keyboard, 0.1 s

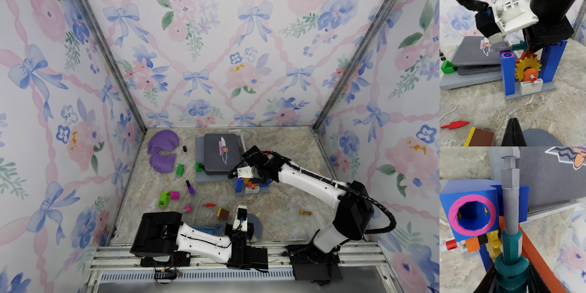R 157 743 440, -4 86 50, -9 -51 86, 31. L 81 742 248, 15 27 95, 99 1 -16, 0. Camera 900, 0 78 62, 100 0 0

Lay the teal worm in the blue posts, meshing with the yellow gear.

R> f3 x13
